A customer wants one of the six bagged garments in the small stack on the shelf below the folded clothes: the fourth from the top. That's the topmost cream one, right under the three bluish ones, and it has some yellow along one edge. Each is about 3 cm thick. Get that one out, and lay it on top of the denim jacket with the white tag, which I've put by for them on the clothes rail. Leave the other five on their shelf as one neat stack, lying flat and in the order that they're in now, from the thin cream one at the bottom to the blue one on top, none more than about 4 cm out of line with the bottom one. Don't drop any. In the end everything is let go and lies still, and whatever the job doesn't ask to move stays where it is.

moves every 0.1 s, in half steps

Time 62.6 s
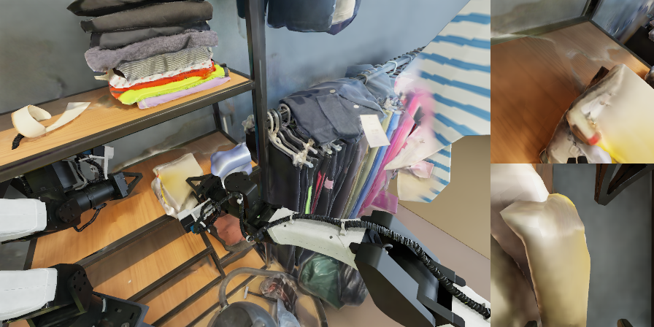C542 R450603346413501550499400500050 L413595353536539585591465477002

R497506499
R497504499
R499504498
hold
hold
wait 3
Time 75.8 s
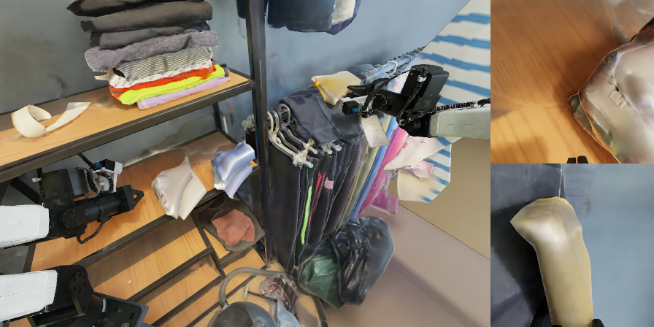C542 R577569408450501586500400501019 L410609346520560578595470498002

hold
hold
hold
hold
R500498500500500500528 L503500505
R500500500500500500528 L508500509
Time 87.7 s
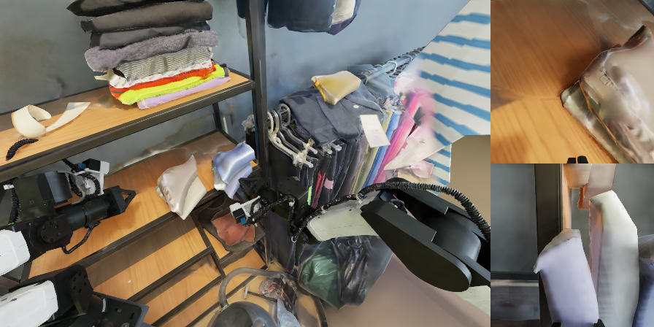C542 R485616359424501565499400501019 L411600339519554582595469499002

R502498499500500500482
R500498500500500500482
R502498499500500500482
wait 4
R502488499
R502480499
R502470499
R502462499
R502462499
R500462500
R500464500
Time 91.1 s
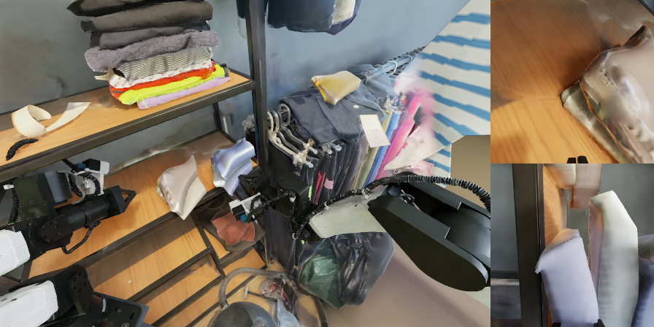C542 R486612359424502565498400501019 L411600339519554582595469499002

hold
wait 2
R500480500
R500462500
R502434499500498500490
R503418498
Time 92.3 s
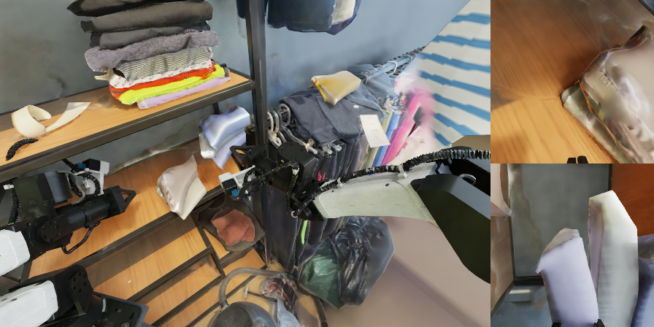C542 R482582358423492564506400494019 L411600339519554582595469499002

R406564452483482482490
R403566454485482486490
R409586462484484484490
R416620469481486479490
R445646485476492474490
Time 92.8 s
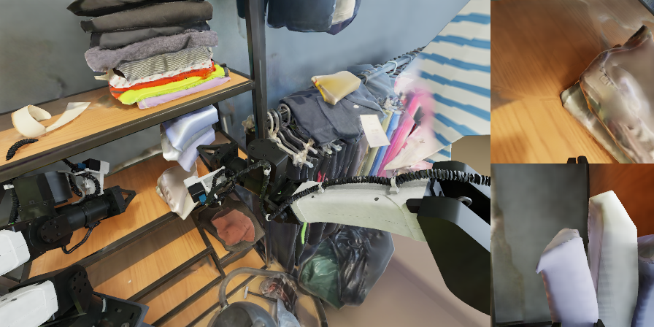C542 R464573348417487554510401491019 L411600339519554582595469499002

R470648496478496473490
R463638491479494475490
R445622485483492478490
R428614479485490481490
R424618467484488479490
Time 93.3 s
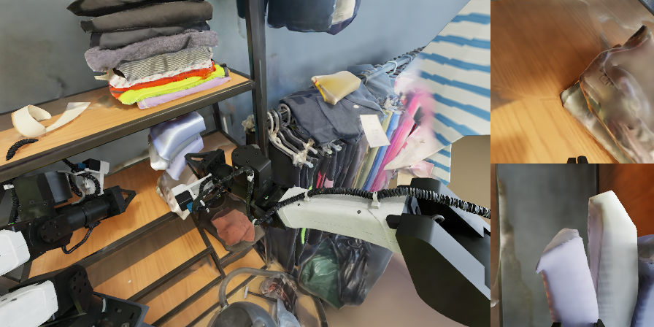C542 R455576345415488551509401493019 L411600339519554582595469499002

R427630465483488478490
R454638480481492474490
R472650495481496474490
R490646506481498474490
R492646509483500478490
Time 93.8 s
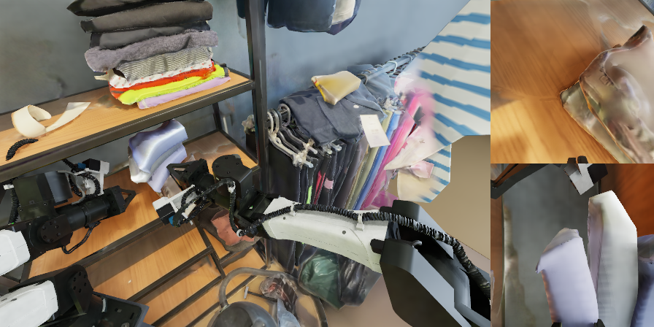C542 R446579339412490547508401494019 L411600339519554582595469499002

R493644508483500478490
R495642507485500478490
R498644508485500478490
R499642507486500480490
R499640507486500480490
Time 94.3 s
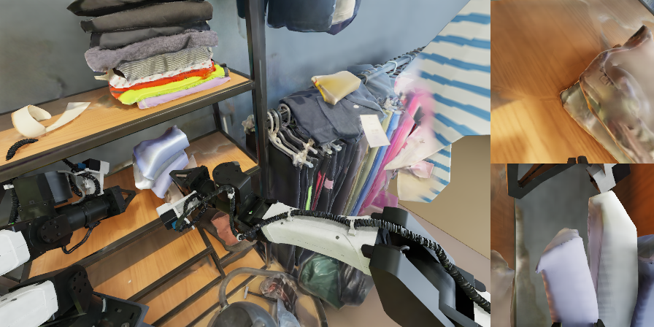C542 R446585340412492547507400495019 L411600339519554582595469499002

R499634507487500482490
R501622506487500482490
R501618506488500484490
R503618505488500484490
R504618507488500484490
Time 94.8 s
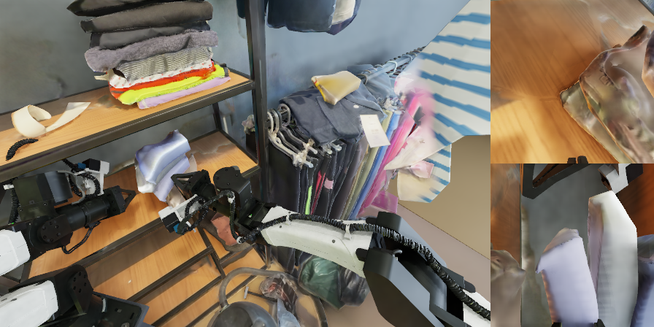C542 R445589340412492547506400495019 L411600339519554582595469499002

R503622505487500482490
R503622505487500482490
R503614505488500484490
R505610504488500484490
R505608504488500484490
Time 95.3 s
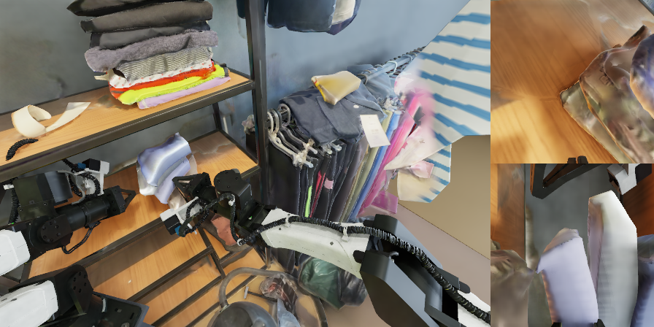C542 R445591340412492547506400495019 L411600339519554582595469499002

R505608504488500484490
R505608504488500484490
R505608504488500484490
R504602502488500484490
R503582501489500485490
R503548501492500491490
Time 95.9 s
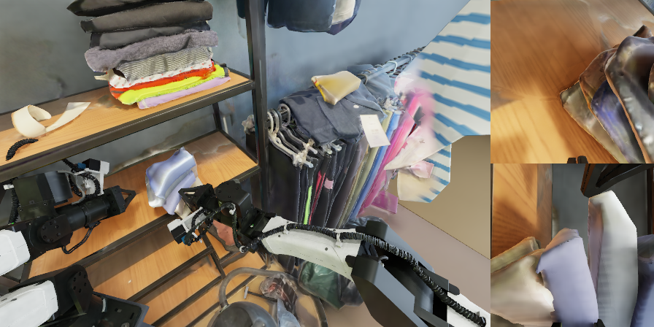C542 R445603340412500547500400500019 L411600339519554582595469499002

R501510502
R501506502
R501506502
R501506502
R501506502
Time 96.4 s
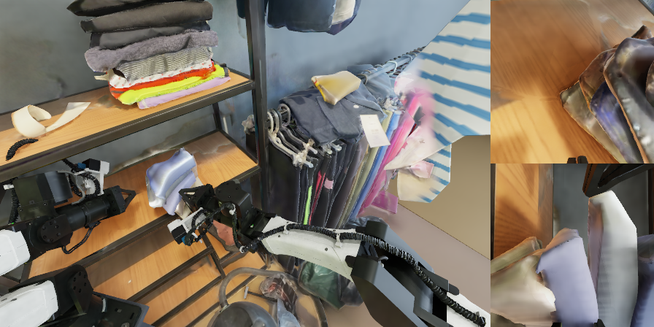C542 R445603340412500547500400500019 L411600339519554582595469499002

R501506502
R501506502
R500506500
R501506502
R501506502
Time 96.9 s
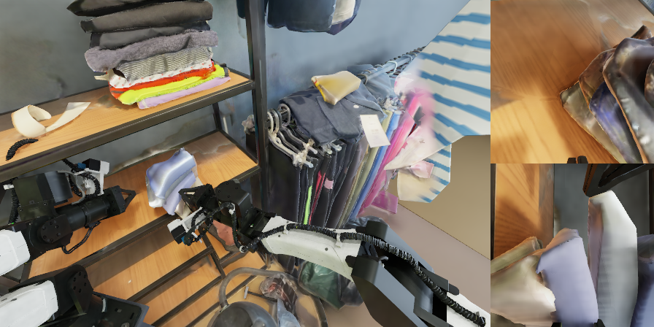C542 R445603340412501547499400500019 L411600339519554582595469499002

R501506502
R503506501
R502506499
R502506499
R502506499
R502506499
R502506499500500500517
R502506499499500498517
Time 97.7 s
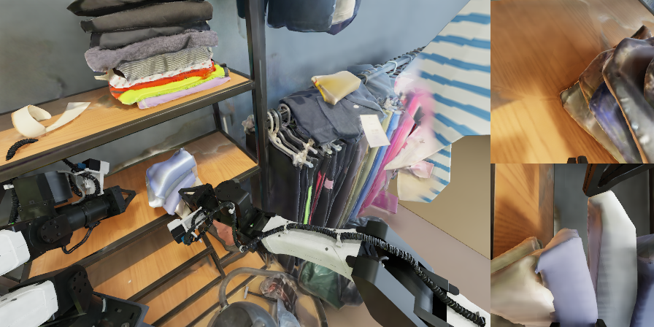C542 R445602340412500547500400500028 L411600339519554582595469499002

R502506499499500498514
R502516499
R500516500497500495500
R500508500
R499498498
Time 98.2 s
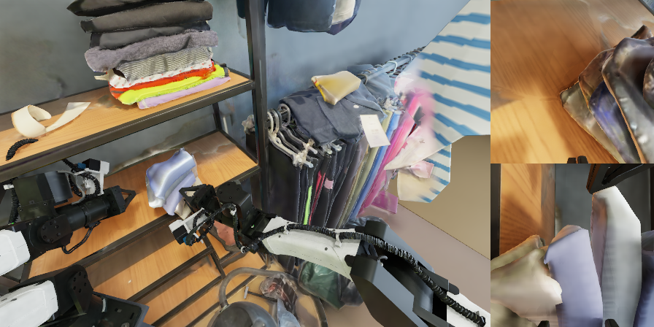C542 R446604340412500547500400500035 L411600339519554582595469499002

R502498496
R502496496
R501492497
R499490498
R499490498
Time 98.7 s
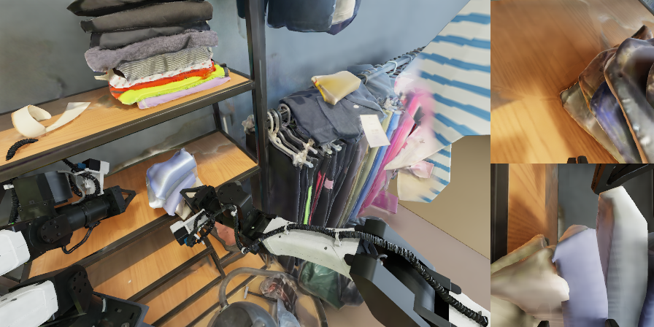C542 R446605340412501547499400501035 L411600339519554582595469499002

R499490498
R499490498
R499490498
R499490498
R499490498
R499490498
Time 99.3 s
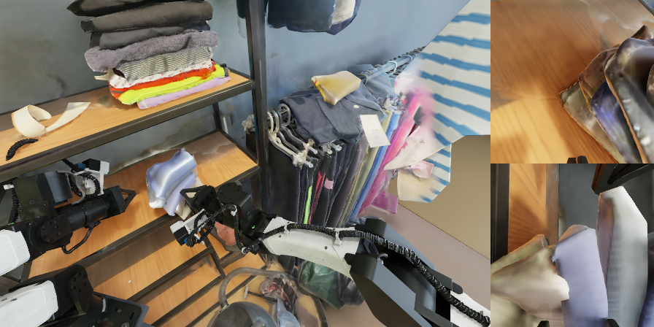C542 R446605340412502547499400501035 L411600339519554582595469499002

R499490498
R497492499
R497492499
R497492499
R498492501
R498492501
R497492499
R498492501
R498492501
R500494500
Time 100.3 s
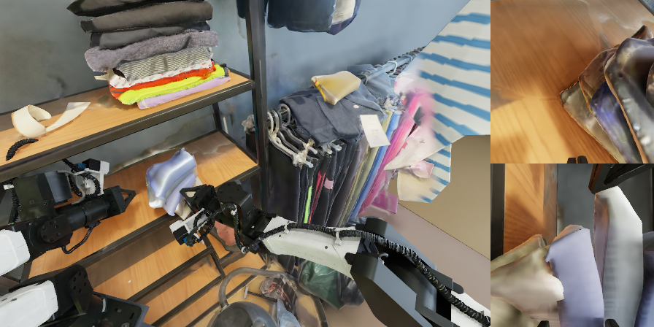C542 R446604340412501547499400501035 L411600339519554582595469499002

R499496498
hold
hold
R517502490
R535502480
R557494468
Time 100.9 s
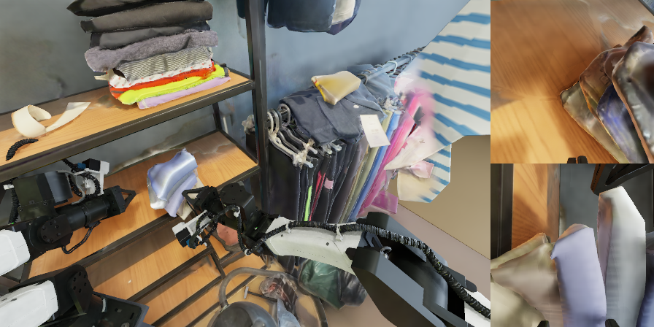C542 R449605338412503547497400502035 L411600339519554582595469499002

R572494461
R557492475503500505500
R559470478508500509500
R561450477511500515500
R556448477510500513500
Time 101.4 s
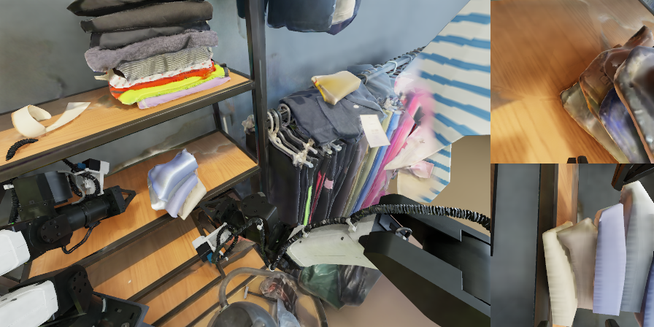C542 R462610331413509548492400505035 L411600339519554582595469499002

R548442480511498515500
R542448481511498515500
R543462478509498511500
R539468483508498509500
R530470488507500508500
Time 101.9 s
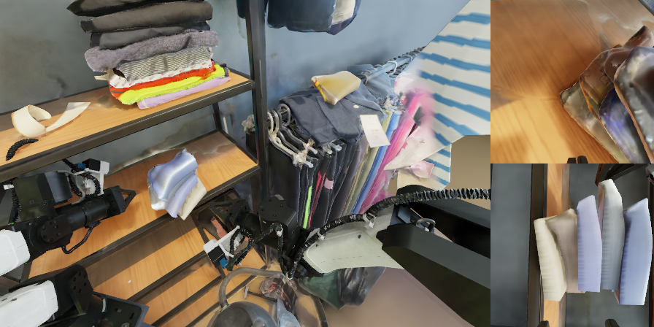C542 R469607327412506547495400503035 L411600339519554582595469499002

R525468491507500508500
R523468492505500509500
R525472491505500509500
R525476491505500509500
R525478491504500507500
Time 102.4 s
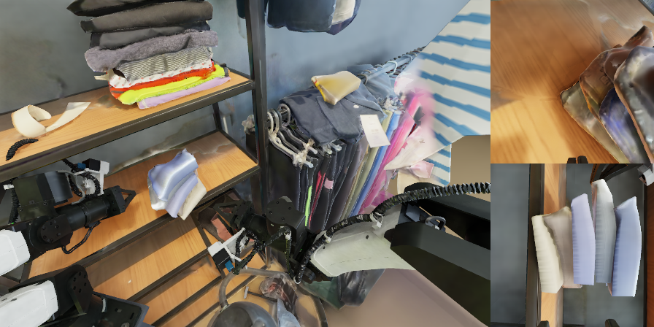C542 R472605325412505548496400503035 L411600339519554582595469499002

R523476492504500507500
R518474495504498507500
R515474498504498507500
R512478500504500507500
R511482499503500505500
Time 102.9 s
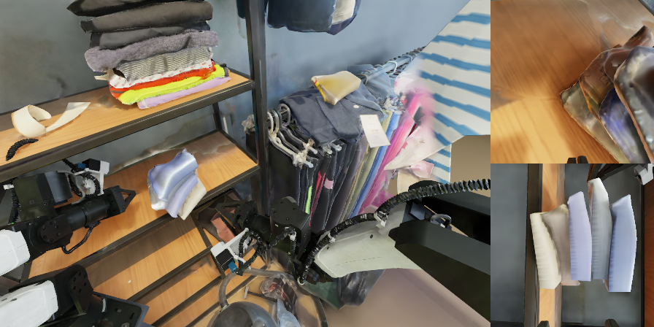C542 R474604325412504548497400502035 L411600339519554582595469499002

R510484497503500505500
R510484497503500505500
R508484498
R504486500
R503492501
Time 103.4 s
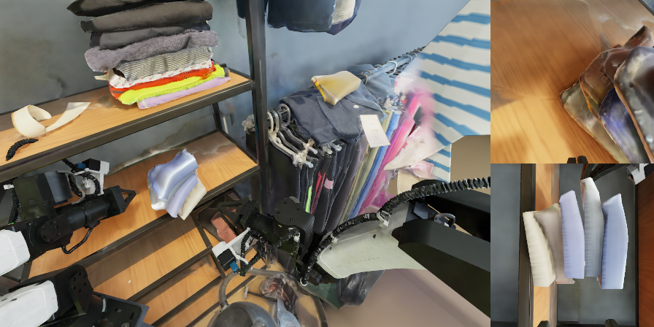C542 R475602324412501548499400500035 L411600339519554582595469499002

hold
hold
R500504500
R500504500
hold
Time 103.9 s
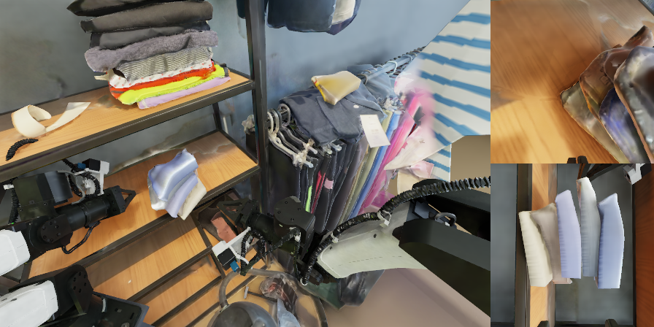C542 R475602324412501548499400500035 L411600339519554582595469499002

hold
hold
hold
hold
hold
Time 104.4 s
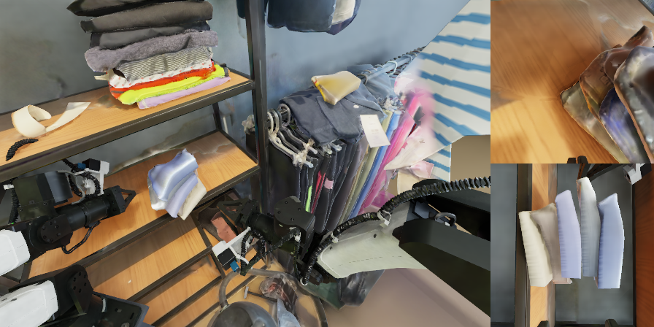C542 R475602324412501548499400500035 L411600339519554582595469499002

hold
hold
hold
hold
hold
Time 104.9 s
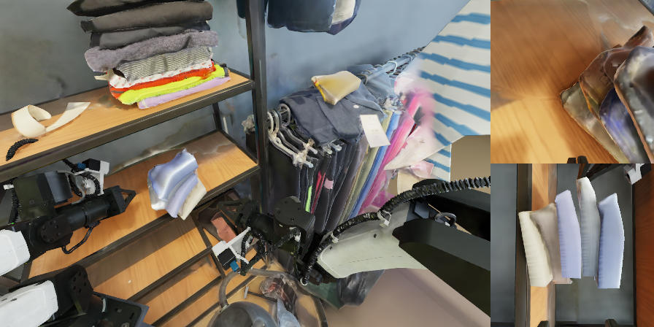C542 R475602324412501548500400500035 L411600339519554582595469499002

hold
hold
hold
hold
hold
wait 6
done
